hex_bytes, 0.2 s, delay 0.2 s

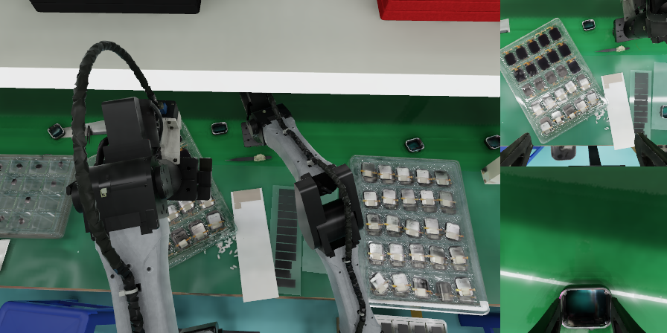R 13 820 495, -6 91 41, 99 -1 15, 45. L -134 528 244, 2 88 48, 100 0 -4, 93. Camera 836, -1 90 44, 100 2 0

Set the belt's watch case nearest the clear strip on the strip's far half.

85682B6AD8017FF7CC92A800800800800800800000
